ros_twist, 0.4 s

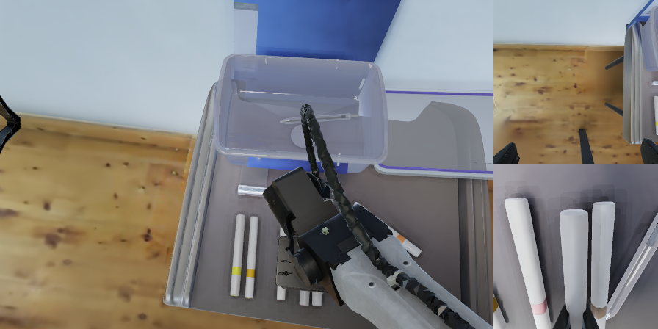R 199 -97 31, 4 2 -100, -1 -100 -2, 11. L 274 273 316, 46 -2 -89, -1 -100 2, 93. Camera 102 -16 704, 36 3 -93, 8 -100 0

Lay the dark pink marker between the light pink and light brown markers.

right_twist: {linear: {x: -0.001, y: -0.002, z: -0.001}, angular: {x: -0.01, y: 0.01, z: 0.00}}
right_gripper: {position: 0.000}
left_twist: {linear: {x: 0.000, y: 0.000, z: 0.000}, angular: {x: 0.00, y: 0.00, z: 0.00}}
left_gripper: {position: 0.093}
